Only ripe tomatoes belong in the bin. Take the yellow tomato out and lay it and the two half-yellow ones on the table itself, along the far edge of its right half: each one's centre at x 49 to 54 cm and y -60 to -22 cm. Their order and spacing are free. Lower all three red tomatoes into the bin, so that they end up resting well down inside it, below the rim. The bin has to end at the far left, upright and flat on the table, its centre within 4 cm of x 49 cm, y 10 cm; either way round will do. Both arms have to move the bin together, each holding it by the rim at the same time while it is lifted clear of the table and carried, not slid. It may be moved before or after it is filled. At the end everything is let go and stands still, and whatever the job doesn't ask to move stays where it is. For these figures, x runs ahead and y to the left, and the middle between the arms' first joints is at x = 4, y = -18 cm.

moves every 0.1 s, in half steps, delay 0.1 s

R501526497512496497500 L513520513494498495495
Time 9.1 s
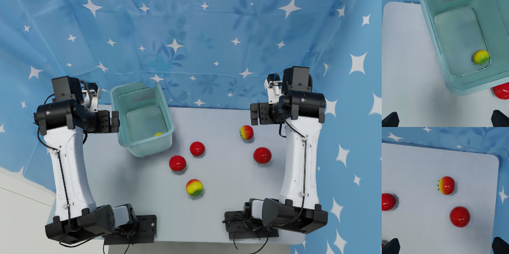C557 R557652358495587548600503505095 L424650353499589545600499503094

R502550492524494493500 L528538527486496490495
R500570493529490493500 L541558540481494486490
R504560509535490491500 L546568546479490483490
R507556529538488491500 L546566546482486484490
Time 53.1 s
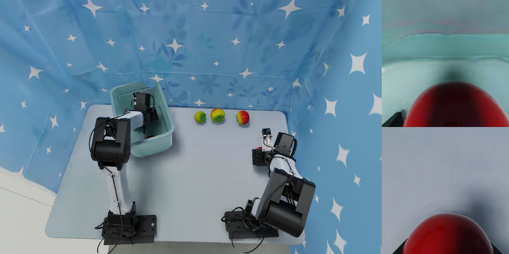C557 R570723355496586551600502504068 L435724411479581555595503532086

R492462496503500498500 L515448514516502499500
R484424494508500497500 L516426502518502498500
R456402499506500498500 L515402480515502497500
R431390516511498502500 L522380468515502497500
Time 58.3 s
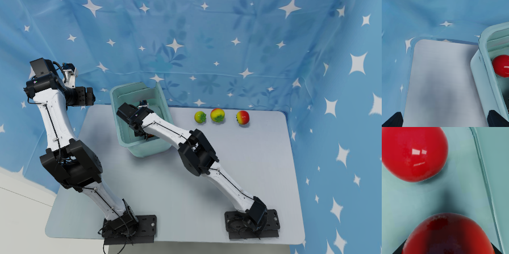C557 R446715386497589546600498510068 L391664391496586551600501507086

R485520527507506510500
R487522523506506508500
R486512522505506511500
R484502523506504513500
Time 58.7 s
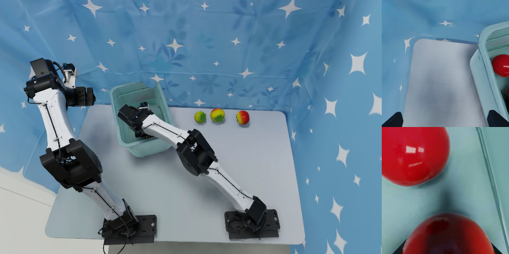C557 R446720388498589546600497509068 L391664391496586551600500506086

R485500525507504514500
R485504525508504512500
R486510522505504511500
R486506522505504511500
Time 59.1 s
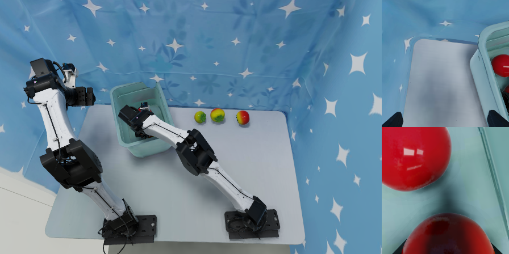C557 R445721389497588547600499508068 L391664391496586551600500506086

R487508521505504511500
R486508519505504511500
R490508517504504509500
R490508514503504508500
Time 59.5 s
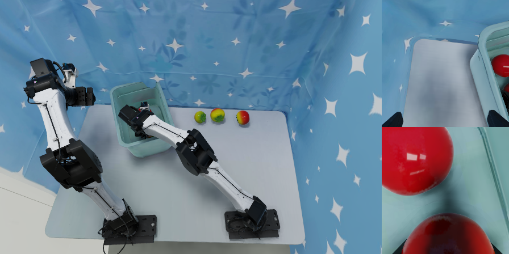C557 R445722390496588548600500508068 L391664391496586551600500506086

R492508513503504508500
R492508513503502508500
R493508512503502508500
R496508508
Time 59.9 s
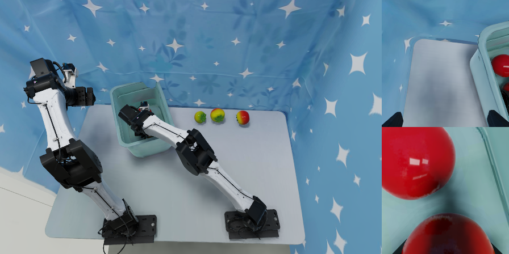C557 R444722391495587550600502507068 L391664391496586551600500506086

R499508503
R502508499
R502508496
R504508495
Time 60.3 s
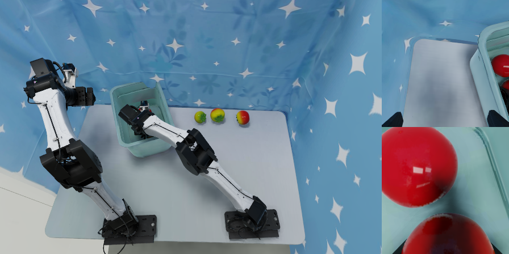C557 R443722392494586551600503507068 L391664391496586551600500506086

R504508495
R503508493494500499521
R503508493494500499521
R503504493496500498513
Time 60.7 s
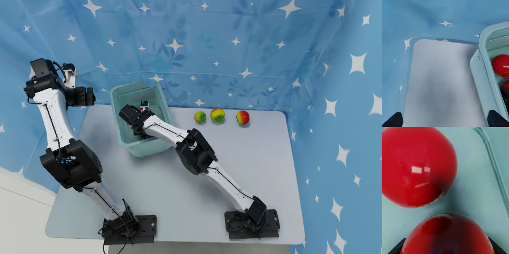C557 R443723392494586551600503506081 L391664391496586551600500506086

R498492494
R495484496
R493484497
R492454491503498505500
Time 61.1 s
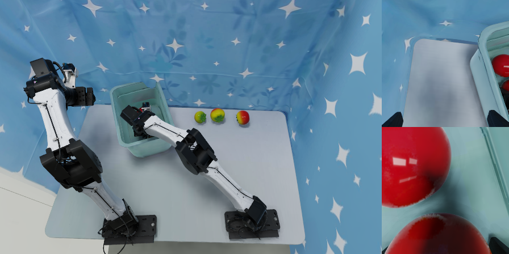C557 R445725392496587548600502506088 L391664391496586551600500507086

R492426484506498508500
R493412483506500508500
R495386479507498507500
R494370477508496509500
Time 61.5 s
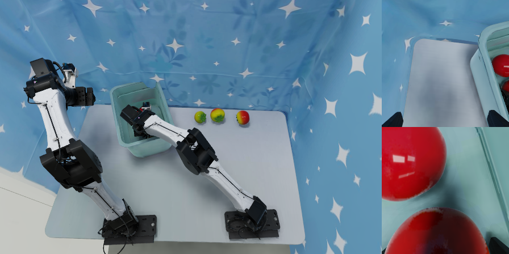C557 R446722390496588548600502505088 L391664391496586551600500507086

R494360477508496509500
R494380485508496509500
R497380488508496509500
R504382485509494506500
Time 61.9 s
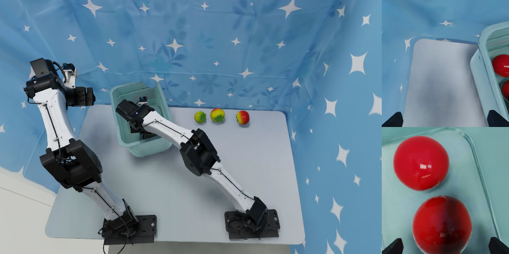C557 R445709388494587549600503507088 L391664391496586551600500507086

R505372482511490505500
R503384483511490505500
R506376481516488506500 L508508509500496500495
R515376475518486505500 L520516515499492498495
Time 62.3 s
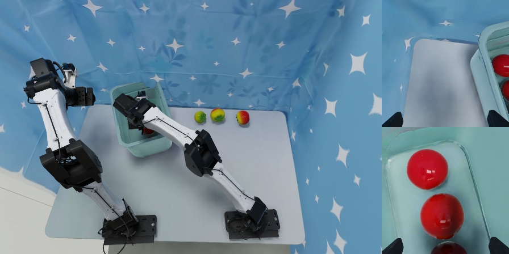C557 R446698386492586550600505509088 L390664391496586551600501507086

R521372471522486504500 L527524523498488497495
R515390480521488505500 L528526517497490495500
R523396484526488506495 L535532520496488493490
R536404485530486509495 L536538521496484493495
